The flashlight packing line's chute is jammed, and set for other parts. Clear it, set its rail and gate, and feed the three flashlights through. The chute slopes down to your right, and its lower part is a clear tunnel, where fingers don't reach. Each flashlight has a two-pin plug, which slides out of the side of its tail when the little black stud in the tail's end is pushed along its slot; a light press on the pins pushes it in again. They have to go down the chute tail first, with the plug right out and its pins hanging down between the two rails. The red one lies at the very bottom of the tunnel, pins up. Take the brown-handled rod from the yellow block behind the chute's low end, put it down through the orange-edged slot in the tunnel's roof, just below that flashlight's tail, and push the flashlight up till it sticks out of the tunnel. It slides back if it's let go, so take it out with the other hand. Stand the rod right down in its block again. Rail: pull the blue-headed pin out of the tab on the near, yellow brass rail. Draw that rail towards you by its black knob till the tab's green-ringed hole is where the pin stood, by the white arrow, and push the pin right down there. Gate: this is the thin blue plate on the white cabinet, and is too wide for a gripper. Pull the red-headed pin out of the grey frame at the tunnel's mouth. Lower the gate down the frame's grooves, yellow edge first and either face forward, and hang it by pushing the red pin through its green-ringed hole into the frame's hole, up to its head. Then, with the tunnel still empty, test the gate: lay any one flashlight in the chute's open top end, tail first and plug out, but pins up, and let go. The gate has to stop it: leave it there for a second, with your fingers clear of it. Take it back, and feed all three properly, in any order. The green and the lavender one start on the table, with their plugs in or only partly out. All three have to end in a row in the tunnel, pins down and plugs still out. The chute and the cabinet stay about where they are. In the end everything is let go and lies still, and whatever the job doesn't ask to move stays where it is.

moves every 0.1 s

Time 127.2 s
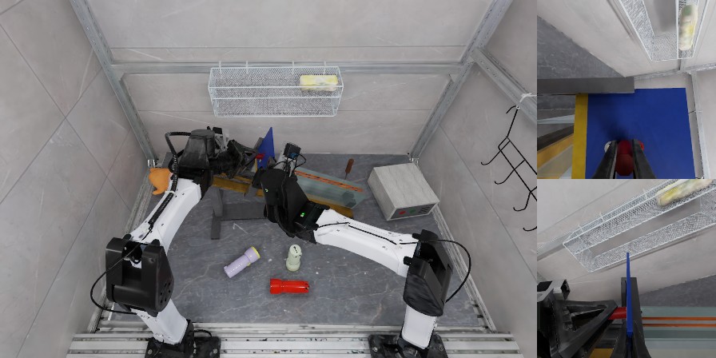C551 R504633384491511599591542504004 L493642397572534561543409501015

L503502500
R500499500500500500523 L505504501499501500518
R500498501500500499523 L506506501498502500518
R501496488500500502516 L498502489498503501515
R504491476501501505500 L481494479498503502500
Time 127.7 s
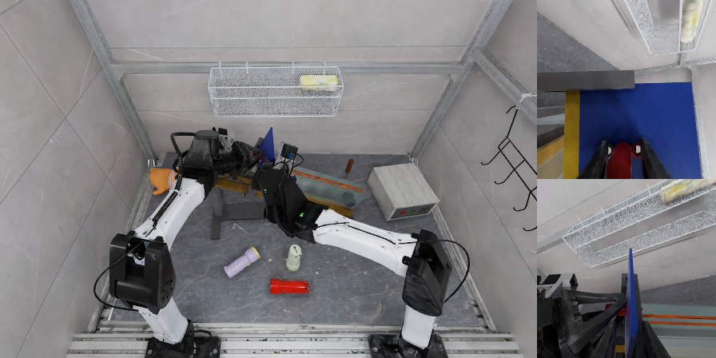C551 R502635383489513599592538505025 L496644397575534557542409499032

R506490465502501506500 L471489473498501502500
R512488460502503507500 L467485468
R521485467505497506530 L471486476499498502500
R526485475508492506530 L480491483499498502500
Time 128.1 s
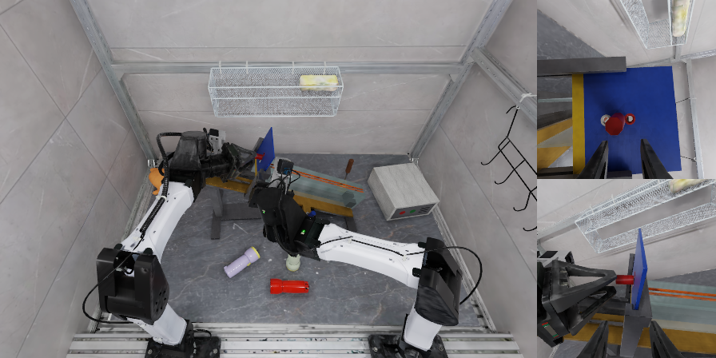C551 R501638371483515597593535511046 L490639391577533555541409497032

R529489479511485505516 L487500490498498502500
R525487481513481505500 L488504493496497503500
R522484482514480506500 L491502479500500507537
R519480481514479508500 L493500465505504511537
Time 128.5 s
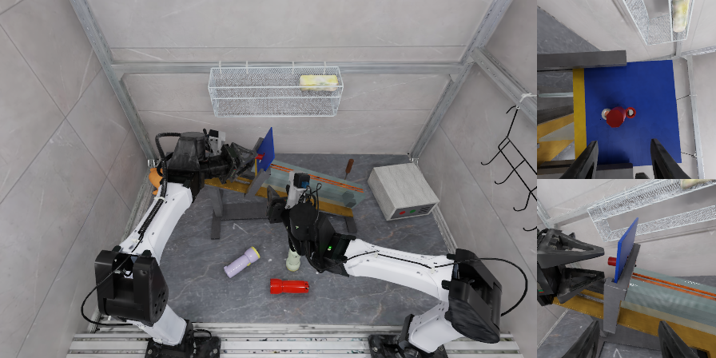C551 R509643366466511594591528530054 L490640388578534553542410496059

R514477482513482509500 L492498461506504512518
R516480480513481508500 L492496455510505516500
R518483477513479507500 L492499453512506519500
R522488475514477506500 L492510452512507521500
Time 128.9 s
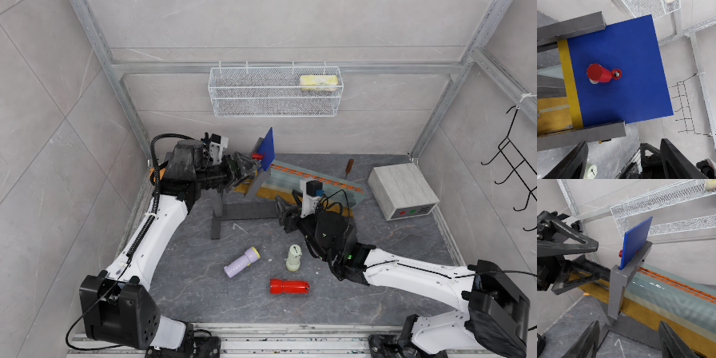C551 R514645361449505586584524549054 L492638375579537549551416481068

R522487473514476506500 L491517454512508523500
R519487472514475506500 L491526461512509523500
R517487470514475506500 L492531466512509524500
R516488470514475505500 L492535469513510524500
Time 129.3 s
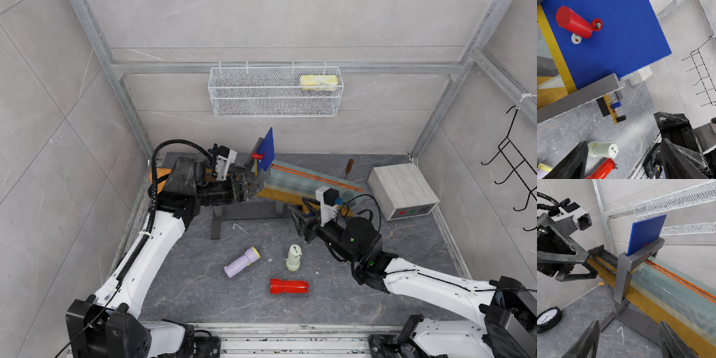C551 R521648355431499572571519568054 L493643364578544544561430462068

R516489469513475505500 L492535470514510524500
R516490469513475504500 L491533471515510523500
R516491468513475504500 L491531472515510523500
R515493467513475503500 L491531473516510523500
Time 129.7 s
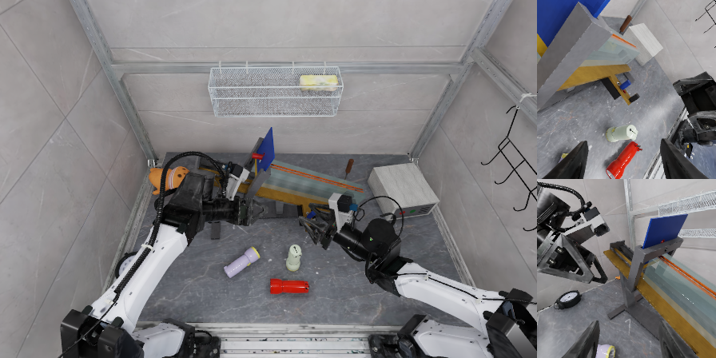C551 R526650350417495556555512583054 L496653354576552539564448443068

R515494466513475502500 L490531474516510524500
R516497465512475502500 L490532475516510524500
R516499466511476502500 L490530477517510523500
R517501465510475501500 L490529480518509523500
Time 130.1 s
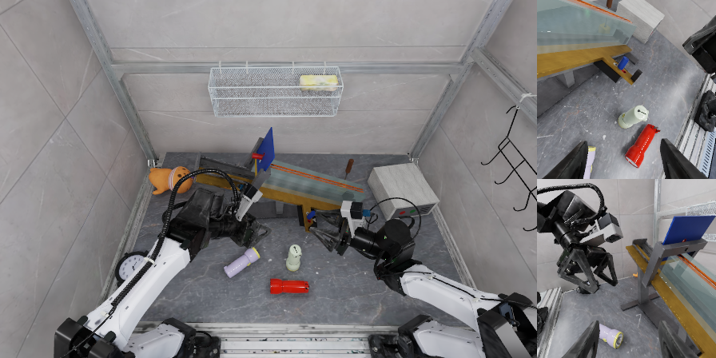C551 R532652344407492536536505593054 L498662346572560535561470426068

R517503466509475501500 L491527482519509522500
R512501472506481501500 L491526484520509522500
R506499477504487502500 L490526484520509522500
R502495482503493502500 L489527484519508522500
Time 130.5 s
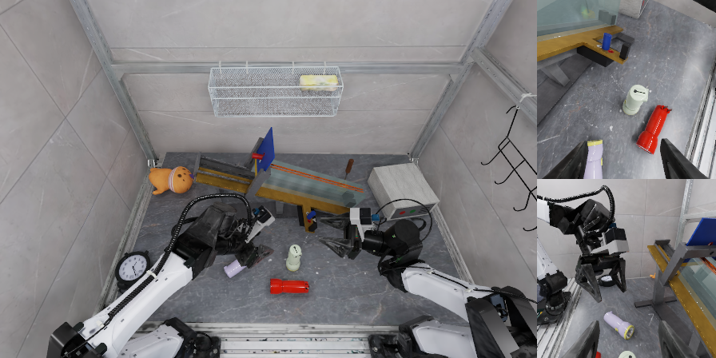C551 R535653339402491519519498598054 L500671337567566534550494414068

R502496489501497502500 L488527484518508522500
R503498493 L488528484518508522500
R503498495 L488528485519507522500
R503498495 L488528486519507522500
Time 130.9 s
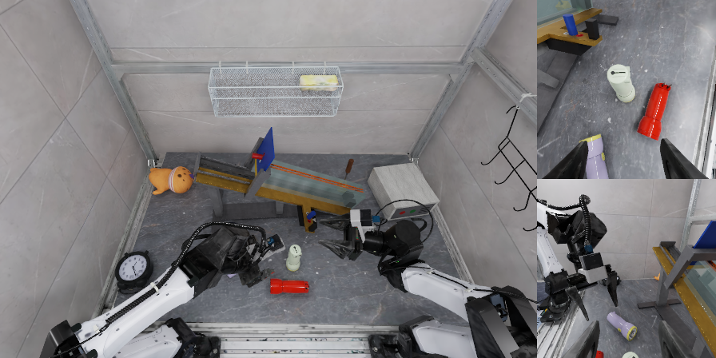C551 R535653338402491516517497599054 L502680328561572534534515407068

R503498496 L488527488519507522500
R504498496 L487527490519506522500
R504498496 L487528490519506523500
R503498496 L487528491518505522500
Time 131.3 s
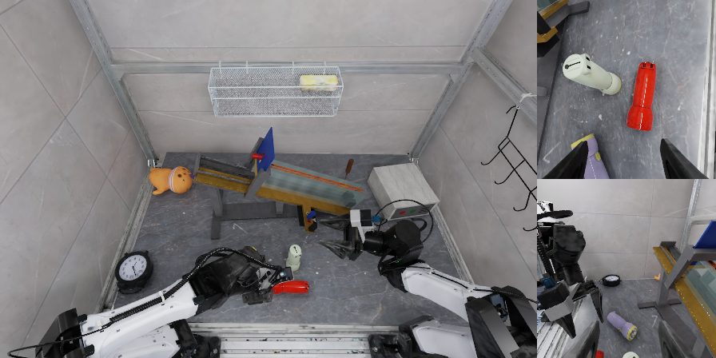C551 R535653338402491516516497599054 L504690320553577536513534407068

R503498496 L486524494517504520500
R503498496 L485520500515501517500
R504498496498501502500 L485516503514500515500
R503498496 L485512504513499512500
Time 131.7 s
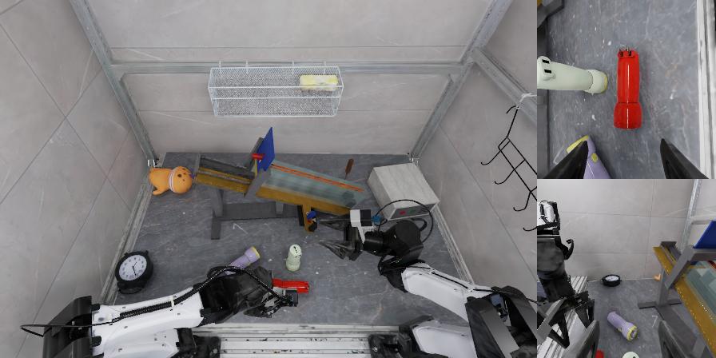C551 R535653338402491516516497599054 L504696315546579540498546411068

R503498496498501502500 L486510504511499511500
R503498496498501502500 L485509505510498510500
R504498497498502502500 L486507506509497509500
R504498497498502502500 L486508506509497509500
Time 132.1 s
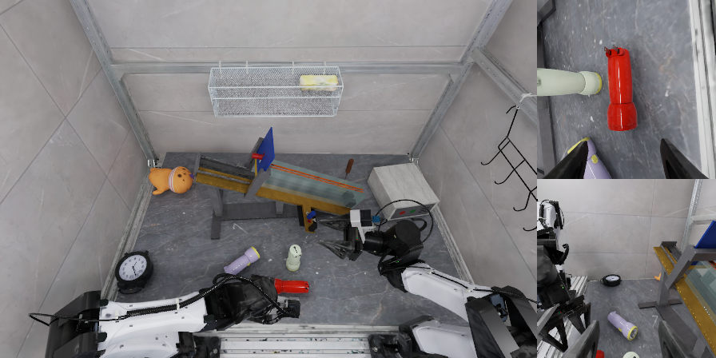C551 R535653337402491516516497599054 L505699313544579543492551414068

R503498497498501502500 L485506507507497508500
R503498497498501502500 L484504509506496507500
R503498496499501502500 L484501510505495505500
R504497500499503503500 L485500510504493504500
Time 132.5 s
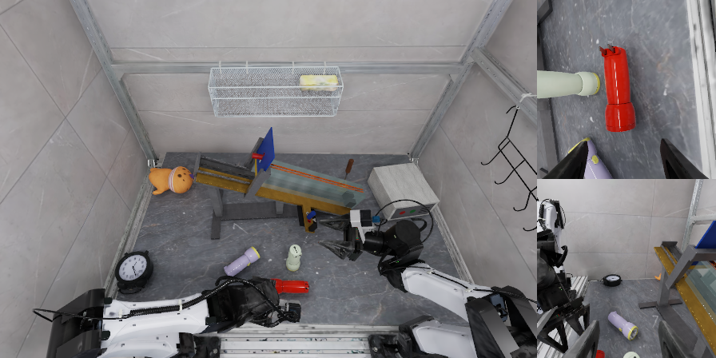C551 R535653337402491515516497599054 L505700313543579544489552415068

R504496503499505503500 L485499510503492502500
R504497503498505503500 L485499510503492502500
R504497502498505503500 L485499510503492503500
R504497502498505503500 L484499509503493503500
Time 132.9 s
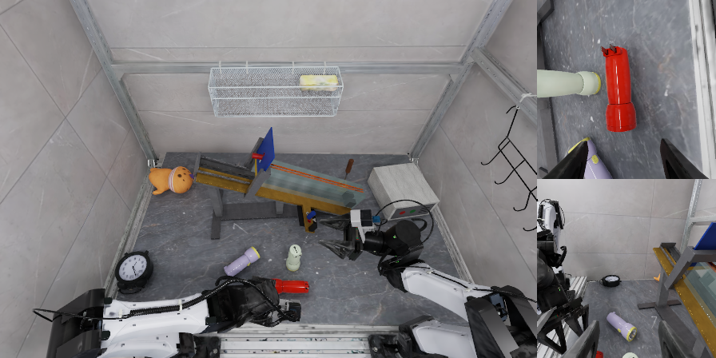C551 R535653338402491516516497599054 L505700313543579544491552415068

R504497502498505503500 L484499509504493503500
R504497501498504503500 L484500509504493503500
R504497501498504502500 L484500509503493503500
R504498501498504502500 L485499509503493503500
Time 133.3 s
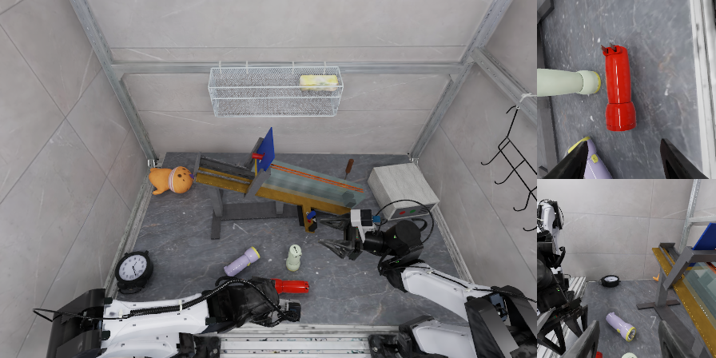C551 R535653338402490517517497598054 L505700313542579544491552415068

R504498501498504502500 L485498509503494503500
R504497501498504502500 L485499509503494503500
R504497501498504503500 L485498509503494503500
R504497501498504503500 L485499509503494503500
R504497501498504502500 L485499509503494503500
R504498501498504502500 L485499509503494503500
R504498501498504502500 L486499508503494503500
R504497501498504502500 L486499508503494503500
R504498501498504502500 L486500507503495503500
R504498501498504503500 L487501506502495504500
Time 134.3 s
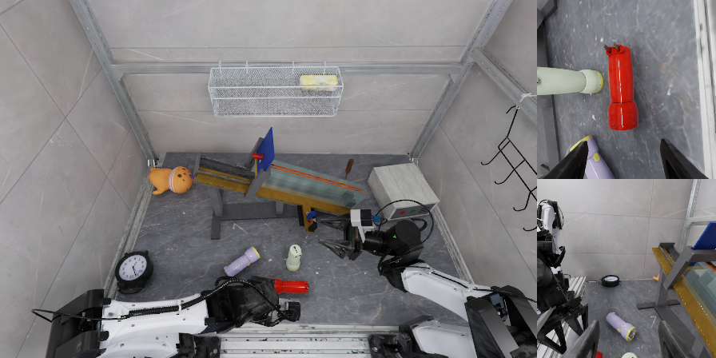C551 R535653338402491517517497598054 L504699313543578546492553416068

R504497501498504503500 L487501506502495504500
R504497501498504502500 L487501506502495504500
R504498501498504502500 L487501506502495504500
R504498501498504502500 L487501506502496504500
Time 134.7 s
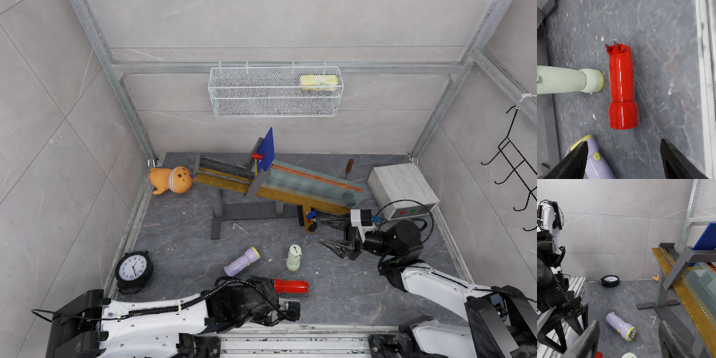C551 R535653338402490517517496598054 L504699313542578546492554416068

R504498501498504502500 L488501506502496503500
R504498501498504502500 L488501505502496503500
R504498501498504502500 L488501505502496503500
R504498501498504502500 L488501505502496503500
R504498501498504502500 L488501506502496504500
R503498500498503502500 L488501505502496504500
R502498499498502502500 L488501505502496504500
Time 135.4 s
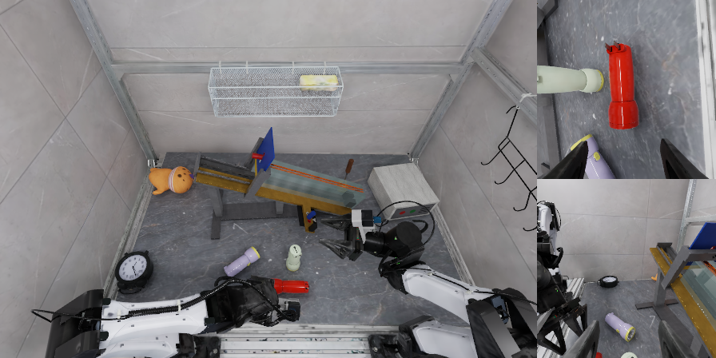C551 R535653338402490519519498598054 L504699313542578546492554416068

R501498500 L488501505502496503500
R501498500 L488501506502495503500
R501497499 L488501506502495504500
R501497499 L488501506502496504500
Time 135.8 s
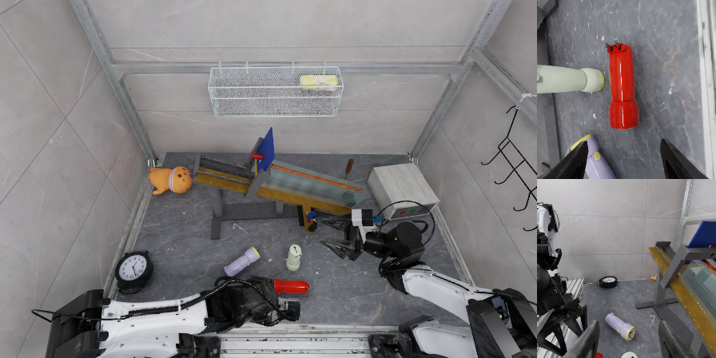C551 R535653338403490520520499598054 L504699313542578546493554416068

R501497499 L488501506502496503500
R501498499 L488501506502496503500
R501498499 L488501505502496504500
R501498499 L488501505502496504500
R501498499 L488501505502496503500
R501497498502500501500 L493513511502496504491
R501496497502500502500 L497525516502496505491
R501496498 L502532520502496504495
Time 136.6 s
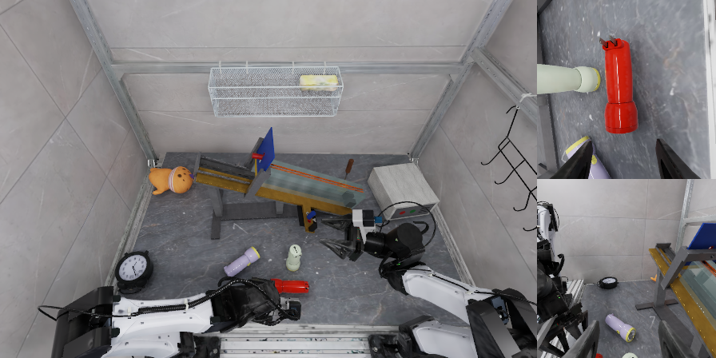C551 R535652338403489520520499598054 L504704315539580547492553416060

R501497499 L505530521502496502500
R500497499 L509518520503498499500
L510511519503498497500
L508508519503499497500
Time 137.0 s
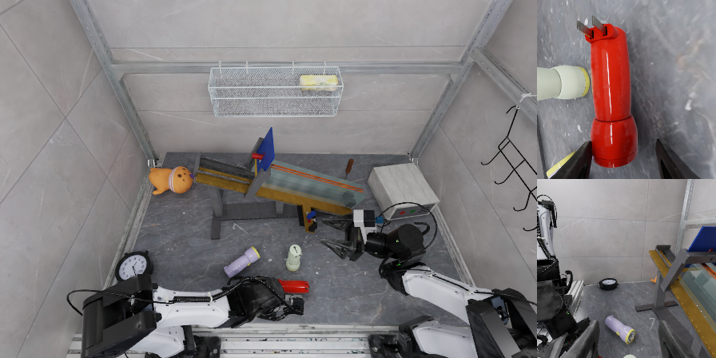C551 R536652338403488520520498598054 L507712320538580547493553416060

L506509517503499499500
L502507513
L499503508
L494502506501498502460
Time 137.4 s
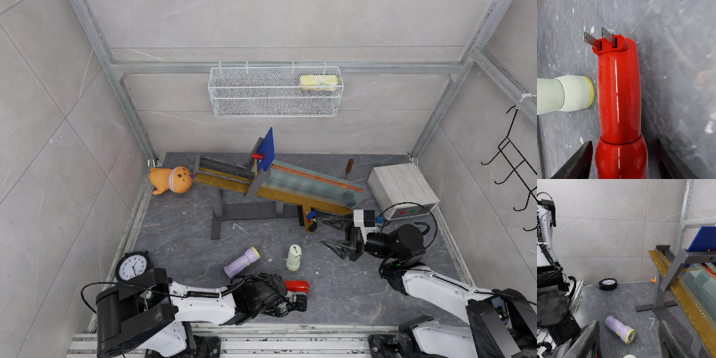C551 R536652338403488520520498598054 L510714322540578548494555417051

L492503505501498503460
L491503504500498503460
L491503504500498503460
L491503504500498503460
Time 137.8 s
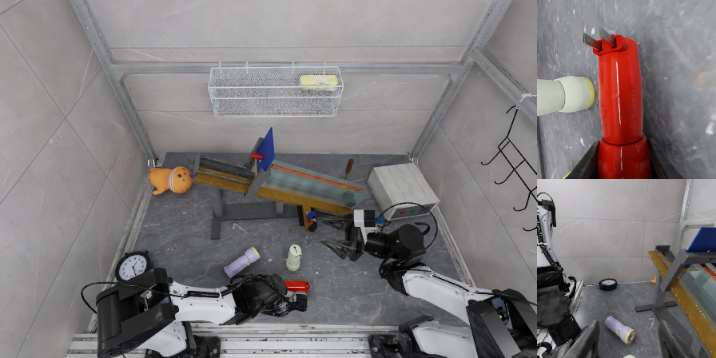C551 R536652338403488520520498598054 L510714322541578548494555417043

R500500500480497504460 L491488504501496503490
R500500500459494508460 L491473505501494503490
R500500500442492511463 L490463505502494503490
R500501500433491513484 L491455508503493502490
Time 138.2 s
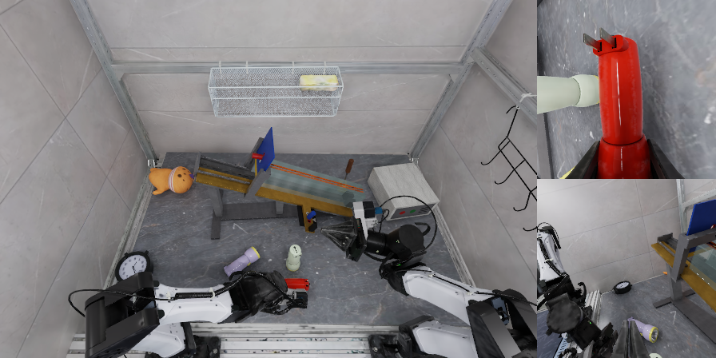C551 R536651338403488520515534593002 L510707323540578549495555417043

R500501500435491513500 L484455507505495504490
R500502501438491512500 L476458505505497507490
R500502501444492511500 L471460505506498508490
R489498505463492507500 L470459505507499508490
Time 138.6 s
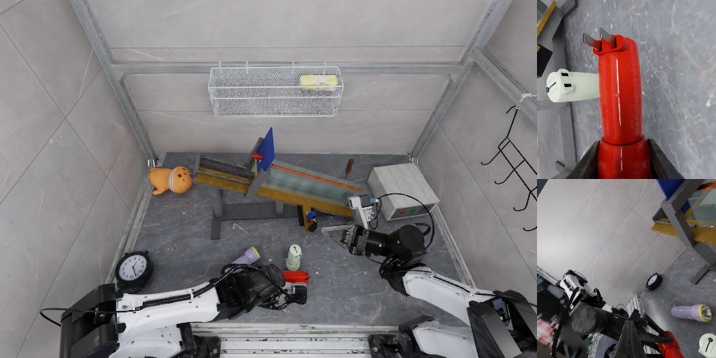C551 R536651337403488520502580560000 L507694323540576551495558419043

R477495508481491504500 L470457507507499508490
R470491512494491502500 L471458507507499507490
R467488512501490502500 L472456509506499506490
R467488511504490502500 L472455511505500506490
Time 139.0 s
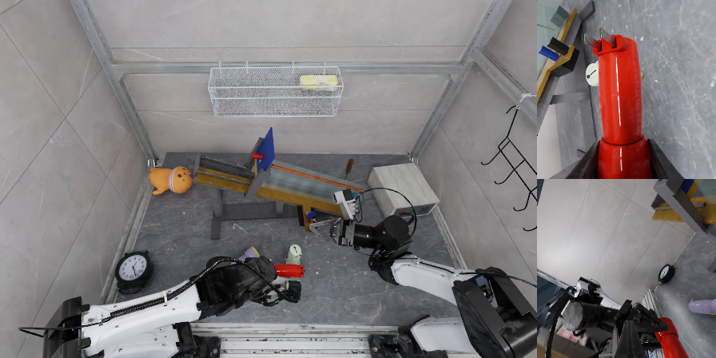C551 R527651340401488511495587548000 L503681324540574554491562422043

R470492508504491501500 L475460510504500506490
R480494505503493501500 L476461513504501505490
R490494502503496501500 L476463515504502505490
R496495500503498501500 L476463518505501505490
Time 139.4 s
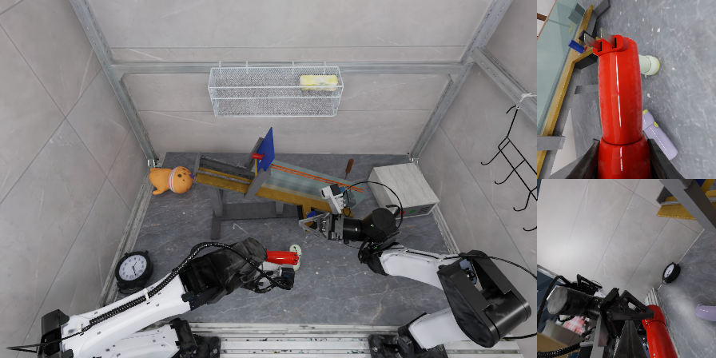C551 R522651342401488507492587548000 L498670329539573556490564424043

R496495500503498500500 L479461521505502504490
R496496500503498500500 L480461523505502504490
R496496500503498500500 L482466521504502504490
R496496500503498500500 L484470518503503505490
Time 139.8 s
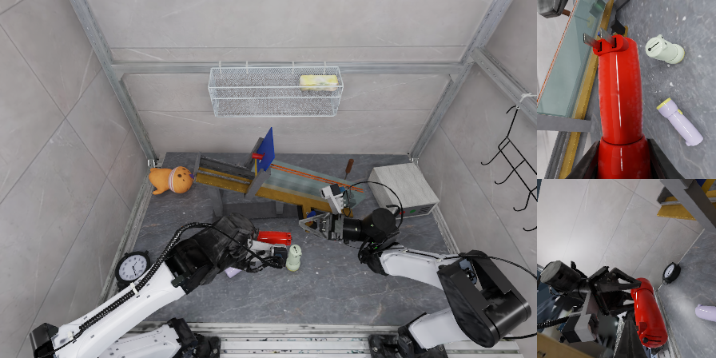C551 R522651342401488507492587548000 L493659337538571560489568427043

R496496500503498500500 L487475513502503504490
R496496500503498500500 L487477512502503504490
R497497500503498500500 L488479509502502503490
R498500499 L489482507502501502490
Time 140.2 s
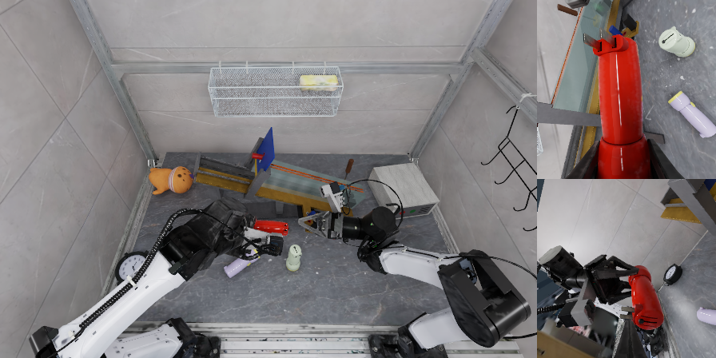C551 R521649342401487506491586550000 L492653341538571560485568429043

R499502499 L490484505
R499502499 L490486504
R499502499 L491489503
R499502500 L492491501
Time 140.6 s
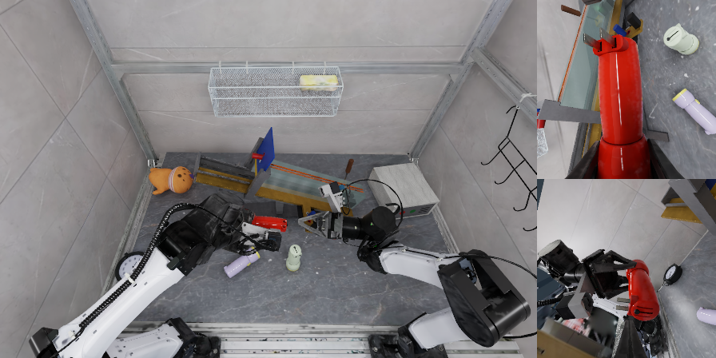C551 R521649342401487505491586550000 L491651343538571560484569429043

R499505500499499499500 L494493501
R500508501497500498500 L495494502502498499490
R500510501495500498500 L496494503502498499490
R500511501494500498500 L496494504502497498490
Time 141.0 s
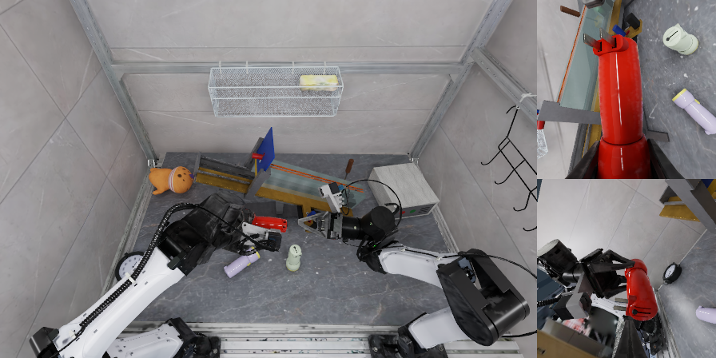C551 R521650342401488505492587549000 L491652343538571559484569429043

R500510500495500498500 L496495503502497498490
R500509500495500498500 L496495503502497499490
R501509500496500498500 L495496502501497499490
R501508500496500498500 L494497502501497499490
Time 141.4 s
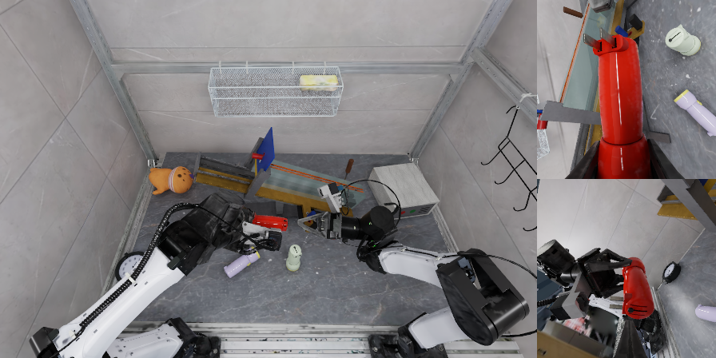C551 R521650343401488505492587548000 L491651343539570560484569430043

R501507500496500499500 L494497502501497499490
R501507500497500499500 L494497502501497499490
R501506499497500499500 L494497502
R501506499497500499500 L494497502
R501506499497500499500 L494497501
R501506499497500499500 L494498501
R501506499497500499500 L494498501
R501506500497500499500 L494497501
R501506500 L494497501
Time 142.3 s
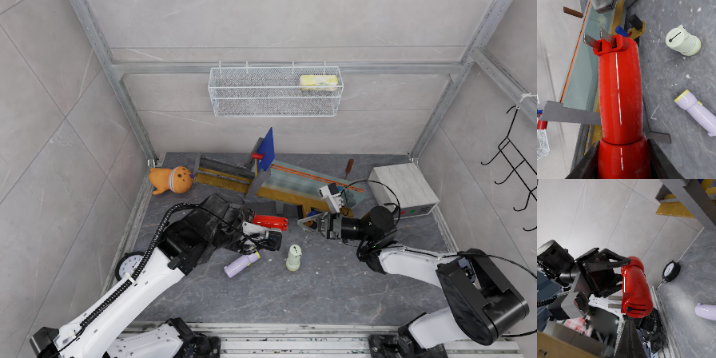C551 R521651343401489505493588547000 L491651343539570560484569430043

R501505500 L494497502
R501504500 L494497501
R501504500 L494497501
R501504500 L494497501
R501504500 L494497501
R501504500 L494497501
R501504500 L494497501
R501503500 L495497501
R500503500 L496497501
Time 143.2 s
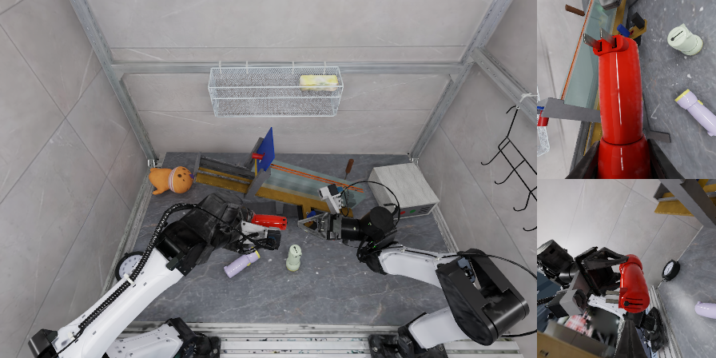C551 R521652342401489506493588546000 L491651344539569561486570430043

L498499501
L498500501
L498499501
L498499501
L498499501
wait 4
R496503502497498500500
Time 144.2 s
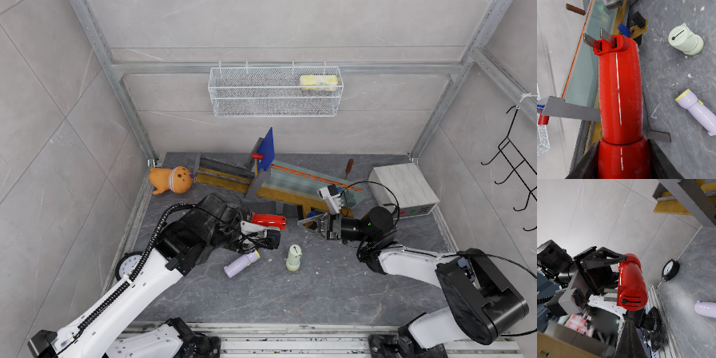C551 R521652343401490506493589545000 L490650344539569561486570430043

R492505504494496501500
R490505505493495501500
R491496503497496503500
R491486501502497504500
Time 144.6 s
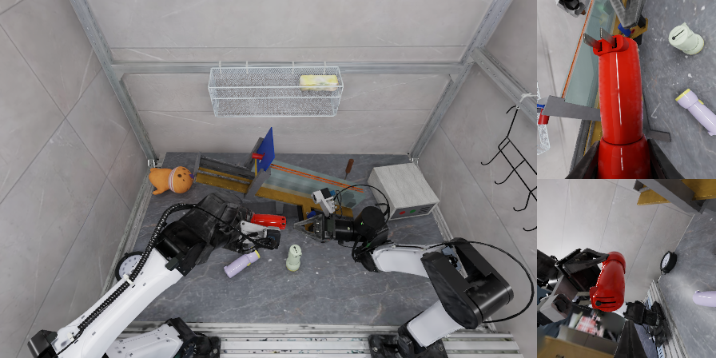C551 R519658344400492504494594534000 L490650344538569561486570430043

R491482500505497504500
R490484500505498504500
R490486500505498503500
R489487501505499503500
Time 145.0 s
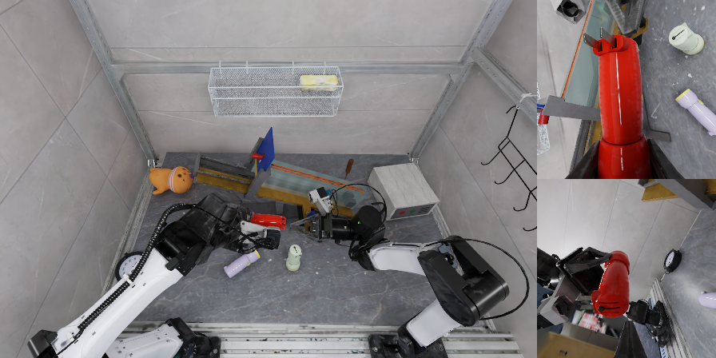C551 R516657343400491501492594534000 L490650344538569561486570430043

R492487502505500503500
R494487503505501503500
R497488504504502503500
R498488505504502503500
